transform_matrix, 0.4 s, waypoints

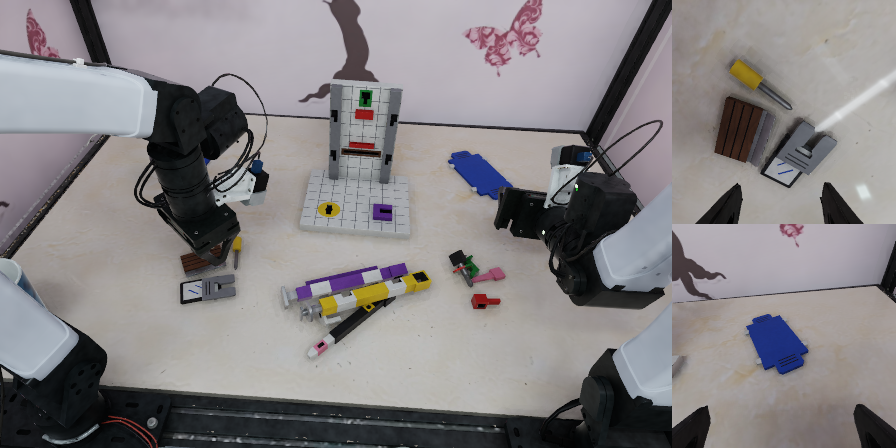R 370 -300 95, 96 2 -27, 0 -100 -10, 94. L 230 203 78, 11 0 -99, -67 -74 -7, 54. Camera -193 5 543, 72 2 -69, 5 -100 3
right matrix: 0.269 -0.002 0.963 0.370 -0.096 -0.995 0.024 -0.300 0.958 -0.099 -0.268 0.095; gripper: 0.094
left matrix: 0.736 -0.668 0.111 0.230 -0.672 -0.741 -0.003 0.203 0.084 -0.072 -0.994 0.078; gripper: 0.054

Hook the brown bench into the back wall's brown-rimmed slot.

right matrix: 0.268 -0.002 0.963 0.370 -0.096 -0.995 0.024 -0.300 0.958 -0.099 -0.267 0.095
left matrix: 0.438 -0.897 0.058 0.222 -0.899 -0.437 0.027 0.189 0.002 -0.064 -0.998 0.069; gripper: 0.061
